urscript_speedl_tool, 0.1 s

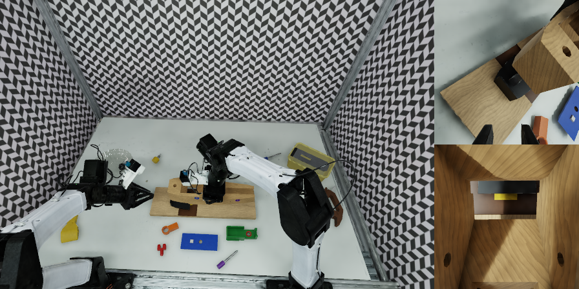R -21 720 393, -26 97 1, 3 0 100, 76. L -231 714 378, 73 60 32, 63 -44 -64, 26. Camera 817, 1 76 65, 100 -1 0

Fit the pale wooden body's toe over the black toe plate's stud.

speedl(in_tool([-0.006, 0.003, 0.024, 0.00, 0.00, 0.00]), a=5) # right
rq_move(159) # right
speedl(in_tool([0.000, 0.000, 0.000, 0.00, 0.00, 0.00]), a=5) # left
rq_move(184) # left
